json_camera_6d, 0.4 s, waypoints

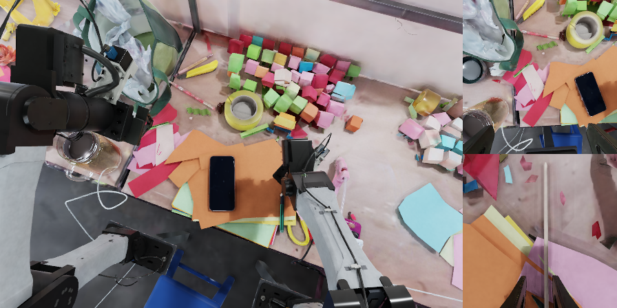R 181 69 729, 20 2 98, 73 66 -16, 29. L -207 -77 504, 17 -12 98, 93 36 -12, 92. Camera 768, 0 -27 -96
{"right": {"position": [0.181, 0.069, 0.729], "rotation": [0.650, -0.751, -0.118, 0.734, 0.660, -0.159], "gripper": 0.029}, "left": {"position": [-0.207, -0.077, 0.504], "rotation": [0.334, -0.927, -0.168, 0.927, 0.355, -0.117], "gripper": 0.092}}

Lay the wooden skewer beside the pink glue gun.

{"right": {"position": [0.187, 0.076, 0.752], "rotation": [0.642, -0.762, -0.087, 0.740, 0.645, -0.188], "gripper": 0.028}, "left": {"position": [-0.207, -0.077, 0.504], "rotation": [0.334, -0.927, -0.168, 0.927, 0.355, -0.117], "gripper": 0.092}}
